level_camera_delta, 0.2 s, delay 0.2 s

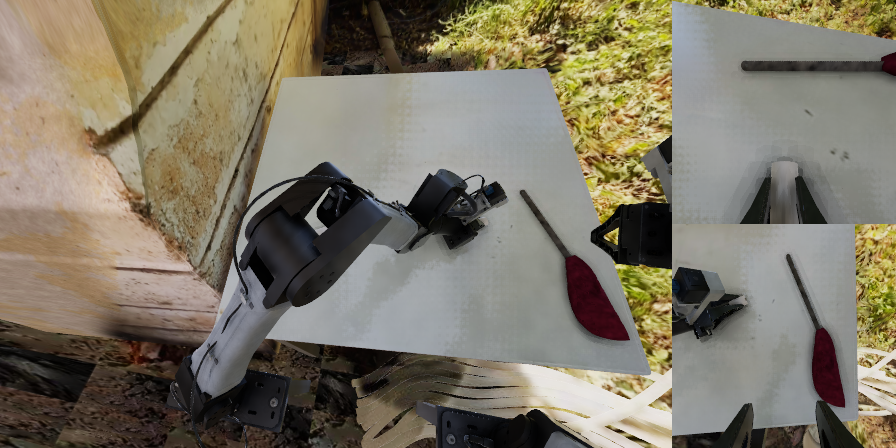R 347 354 162, 7 90 43, 99 0 -16, 47. L 269 555 304, 84 50 21, 24 1 -97, 18. Camera 568, -7 87 49, 100 8 0

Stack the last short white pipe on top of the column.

R500500500500500500501 L469448499508514525494
